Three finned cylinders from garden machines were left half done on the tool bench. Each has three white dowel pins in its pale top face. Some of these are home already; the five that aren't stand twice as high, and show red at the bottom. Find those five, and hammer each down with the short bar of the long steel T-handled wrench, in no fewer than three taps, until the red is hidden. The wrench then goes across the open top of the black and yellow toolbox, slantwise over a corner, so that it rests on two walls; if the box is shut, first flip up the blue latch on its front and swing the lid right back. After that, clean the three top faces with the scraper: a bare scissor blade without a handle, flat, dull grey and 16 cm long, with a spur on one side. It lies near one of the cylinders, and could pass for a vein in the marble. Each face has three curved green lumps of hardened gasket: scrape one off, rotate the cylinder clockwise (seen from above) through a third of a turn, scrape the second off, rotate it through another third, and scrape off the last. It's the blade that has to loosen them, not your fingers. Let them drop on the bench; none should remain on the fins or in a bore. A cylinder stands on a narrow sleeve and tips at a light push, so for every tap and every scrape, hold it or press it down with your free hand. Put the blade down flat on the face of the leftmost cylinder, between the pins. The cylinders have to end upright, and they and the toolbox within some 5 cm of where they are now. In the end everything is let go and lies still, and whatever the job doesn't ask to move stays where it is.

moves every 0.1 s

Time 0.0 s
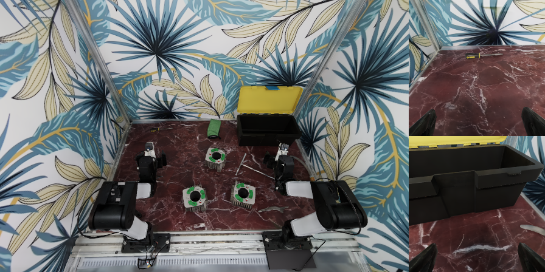C551 R597694379526537589596495473094 L431690380485531594599505515093

R496502498495495496494
R492504495489490492494
R489504493485485489490
R488500494485482488493
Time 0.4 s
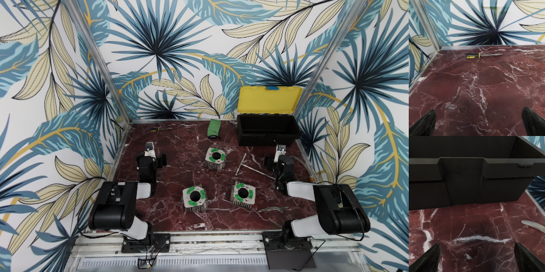C551 R595696377521545587598487483084 L431690380485531594599505515093

R487500495485480488490
R486504494483479488493
R485506492483478488490
R484505491483477489493
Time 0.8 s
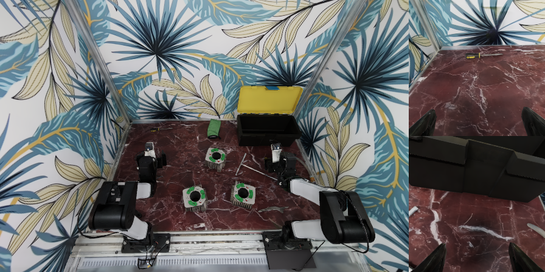C551 R592698375511556582597475505071 L431690380485531594599505515093

R484504491484476490490
R484503490484475491493
R484503490485474492489
R483503489486473493492
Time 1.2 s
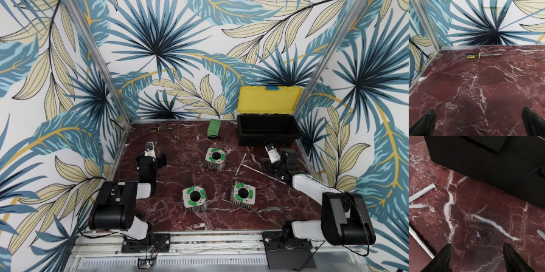C551 R588700372498568573590470530058 L431690380485531594599505515093

R482504488487472495489
R481505487487471496493
R480507486487471498489
R479509485487470499492
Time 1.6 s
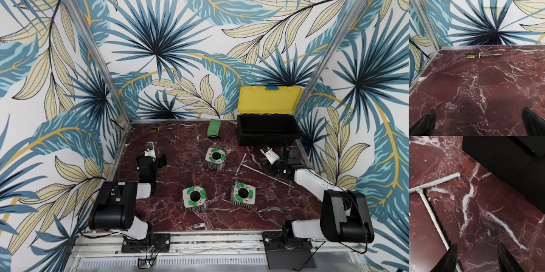C551 R584701370484577562578471555044 L431690380485531594599505515093

R479509485488471501488
R481507486490474502492
R483505487492477503495
R487502490495484502500
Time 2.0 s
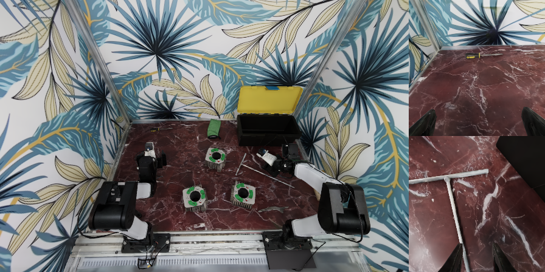C551 R580703367472582550564477574034 L431690380485531594599505515093

R488500492496486503491
R488500493496486504492
R488500494496485505500
R488501493496485505500
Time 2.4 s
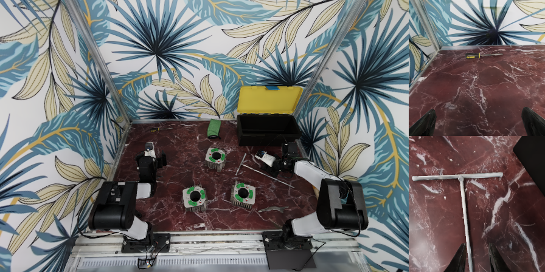C551 R578704366465583544555481581026 L431690380485531594599505515093

R489500493496488504500
R491498494497491504500
R494497496498494503500
R495497497498496503500
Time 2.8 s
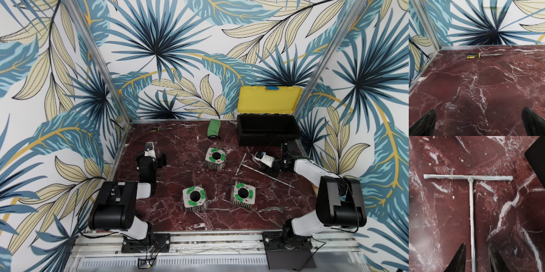C551 R576705364461583539549483585026 L431690380485531594599505515093

R496497498498497503500
R496497499499498503500
R497498499
R498499498
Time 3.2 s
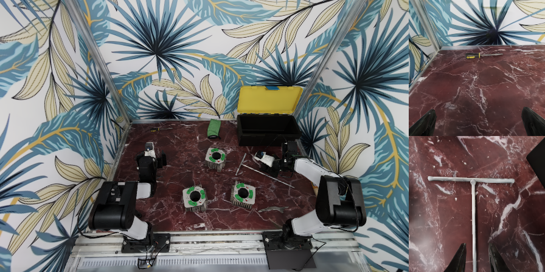C551 R576704364459583538548484586026 L431690380485531594599505515093

R499500498
hold
hold
hold
R500512503496500500495
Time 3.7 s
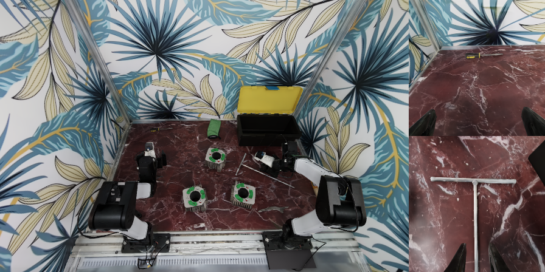C551 R575704364457582537548485587025 L431690380485531594599505515093

R500522504492500500495
R500525504491500500500
R500522502492500500500
R500517502494500500500
